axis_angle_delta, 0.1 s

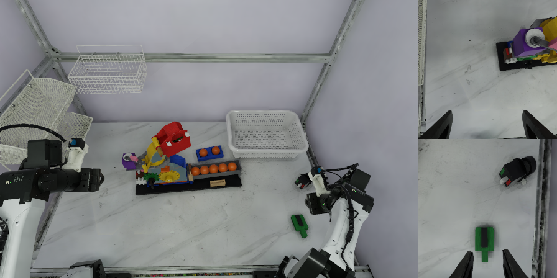R 221 -419 148, 45 4 -89, 10 -100 0, 34. L 247 317 273, 54 -5 -84, -4 -100 3, 78. Camera -120 -41 891, 65 -2 -76, -2 -100 1

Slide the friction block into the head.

right position: -3.8 -0.1 -2.2; rotation: 0.20 0.93 0.29 2.7; gripper: 3.5
left position: 0.2 0.7 -0.6; rotation: 0.39 0.56 0.73 2.7; gripper: 7.8
